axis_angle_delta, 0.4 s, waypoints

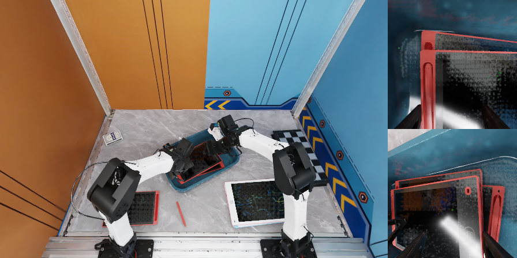R 405 -30 70, 20 50 -85, 38 -83 -40, 71. L 331 113 42, 39 -6 -92, 48 -84 26, 74. Camera -126 54 875, 64 0 -77, 0 -100 0

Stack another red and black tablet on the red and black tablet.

right position: -0.7 0.3 2.4; rotation: 0.97 0.18 -0.16 1.1; gripper: 7.0
left position: 1.3 -1.7 3.0; rotation: -0.75 -0.65 -0.11 4.8; gripper: 7.3
